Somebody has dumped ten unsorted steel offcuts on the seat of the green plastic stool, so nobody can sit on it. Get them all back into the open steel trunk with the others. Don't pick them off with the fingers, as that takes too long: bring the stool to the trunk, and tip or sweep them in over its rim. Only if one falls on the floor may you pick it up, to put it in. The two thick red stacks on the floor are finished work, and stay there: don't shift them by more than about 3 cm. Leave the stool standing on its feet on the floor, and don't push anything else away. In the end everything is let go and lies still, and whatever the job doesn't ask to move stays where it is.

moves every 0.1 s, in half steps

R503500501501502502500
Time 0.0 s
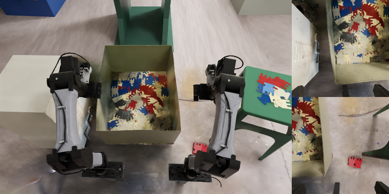C557 R564662359499589545600501499092 L434657364501590544600500497092

R511502508503510505500
R521506517508520512500
R535508528512534521500
R548508539518546529500
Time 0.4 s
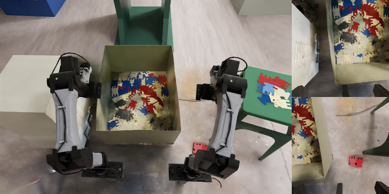C557 R569664359501589546599505488092 L434657364501590544600500497092

R561504549526558536500
R572504554533566542500
R588506555538572548500
R600500552545576552500
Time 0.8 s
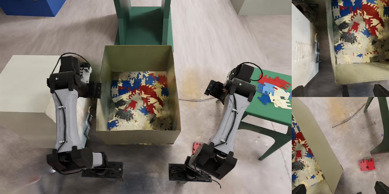C557 R581668362504584555586525455092 L434657364501590544600500497092

R614496548550578554500
R622492537555580556500
R629490525558578557500
R633486510562576557500
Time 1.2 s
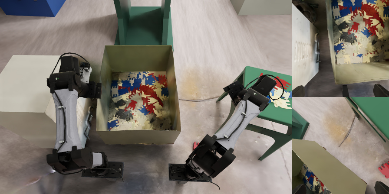C557 R601672363512573567548555432092 L434657364501590544600500497092

R633482496565574553500
R628478481566568551500
R622474468567564548500
R614472457567558543500
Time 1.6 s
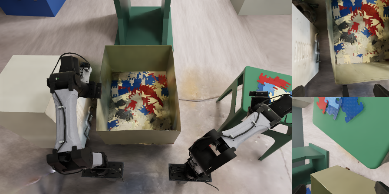C557 R621674356527558577502579439092 L434657364501590544600500497092

R603474447565550540500
R590474442563542534500
R576472442560536529500
R560472445553530523500
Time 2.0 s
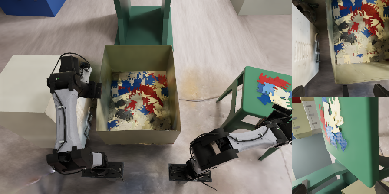C557 R636674343541544580470589465092 L434657364501590544600500497092

R546472452548522517500
R536474459540516514500
R526476470533510509500
R515478484524504504500
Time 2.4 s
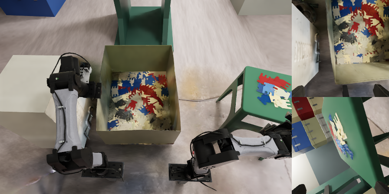C557 R642673335548535580459590485092 L434657364501590544600500497092

R505482497518498500500
R503484505513496498500
R501486506509494496500
R501488506507496497500
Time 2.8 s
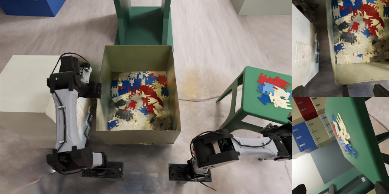C557 R642672335548532581458590489092 L434657364501590544600500497092

R500490504505496497500
R500492504505496497500
R502492504504496498500
R501496502
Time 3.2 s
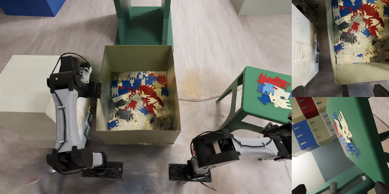C557 R642671336547530583459591490092 L434657364501590544600500497092

hold
R500494500
R500496500
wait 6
R495506509498504492500
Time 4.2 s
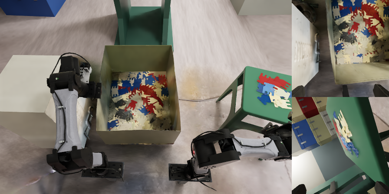C557 R642671336547530583459591490092 L434657364501590544600500497092

R488516517496506486500
R487544524496508482500
R488558530497508475500
R497536521499508474500
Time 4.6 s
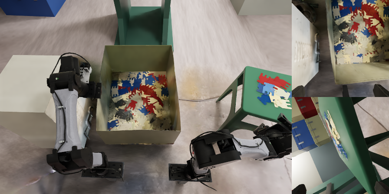C557 R639682339548530582461592489092 L434657364501590544600500497092

R510522515502508472500
R522514514503508470500
R526528521502506472500
R524540526503504479500
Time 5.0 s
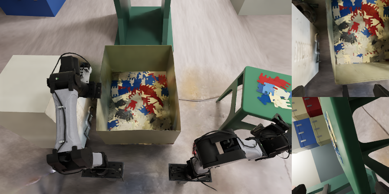C557 R641688342552524582471595491092 L434657364501590544600500497092

R528530531504506476500
R529518533506506471500
R536506543507506468500
R538500548509506467500
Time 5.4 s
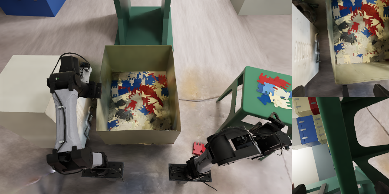C557 R644694348553518583479598492092 L434657364501590544600500497092

R538494546509508467500
R532482536509508472500
R533472528509508473500
R534466524508508474500
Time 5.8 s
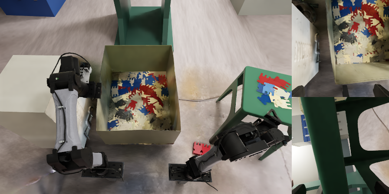C557 R648697353554511584487599495092 L434657364501590544600500497092

R532472525507506477500
R525478524505506482500
R521482521504506485500
R521484521505506487500
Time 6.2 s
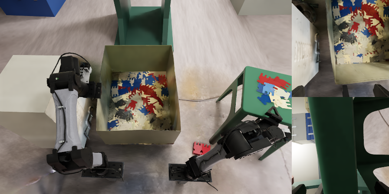C557 R650696357554507584493600496092 L434657364501590544600500497092

R521486521505506487500
R522488518506506488500
R518488514504506489500
R515486508503506492500
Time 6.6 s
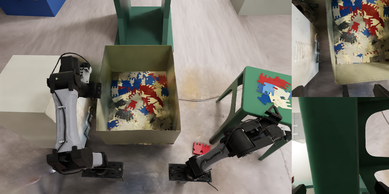C557 R651696359554505584496600497092 L434657364501590544600500497092

R512484506503506492500
R512486506503506492500
R512486506503506492500
R512488506502506495500
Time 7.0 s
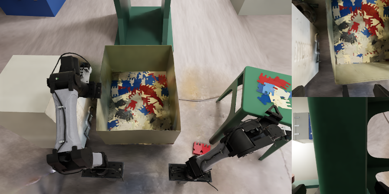C557 R652695359555503583497600498092 L434657364501590544600500497092

R509490505502504495500
R506494504
hold
hold
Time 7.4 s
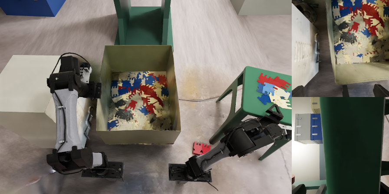C557 R653694359557502582499600499092 L434657364501590544600500497092

hold
hold
R498500501500500500460
R498500501501500502460
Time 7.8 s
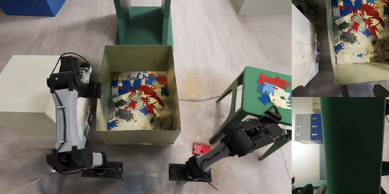C557 R653694359557501582500600499074 L434657364501590544600500497092

R498500501499500503460
R499500498498500501460
R499500498500500500460
R499492498501500497475
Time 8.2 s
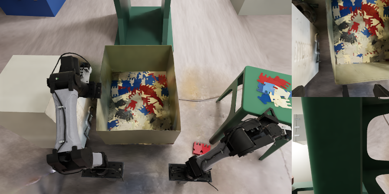C557 R653696360557503582498600498026 L434657364501590544600500497092

R499490498501500497476
R499490498501500497476
R499456498505500491490
R497420499509500482490
R496380497513500476490
R494340496518500467490
R494344496518500467490
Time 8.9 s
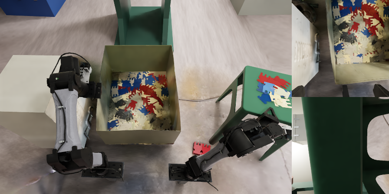C557 R653694359556504582497600497026 L434657364501590544600500497092

R496352497519500469490
R494318496524500458490
R496320495524500458490
R494324496524500458490
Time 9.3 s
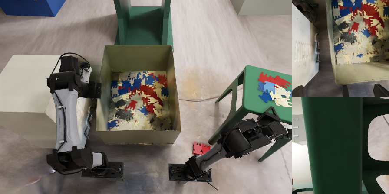C557 R653692359556505582496600496025 L434657364501590544600500497092

R494330496524500458490
R494332496524500458490
R494332496524500458490
R494334496524500458490
